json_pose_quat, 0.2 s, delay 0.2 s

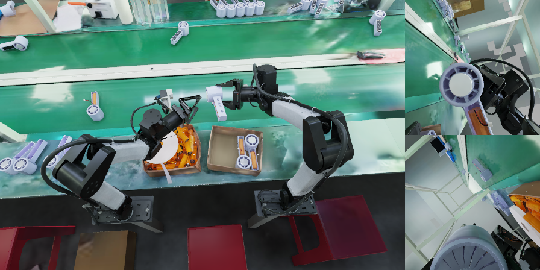R 382 -70 214, 26 93 -25, -63 -3 -78, 58. L 332 18 225, 61 -79 3, -21 -12 97, 91. Camera -151 3 899, 46 0 -89, -4 -100 -2
{"right": {"position": [0.382, -0.070, 0.214], "rotation": [0.602, -0.710, 0.349, 0.109], "gripper": 0.058}, "left": {"position": [0.332, 0.018, 0.225], "rotation": [0.646, 0.682, 0.144, 0.312], "gripper": 0.091}}

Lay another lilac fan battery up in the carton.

{"right": {"position": [0.371, -0.072, 0.221], "rotation": [0.607, -0.709, 0.341, 0.110], "gripper": 0.017}, "left": {"rotation": [0.646, 0.680, 0.145, 0.314], "gripper": 0.092}}
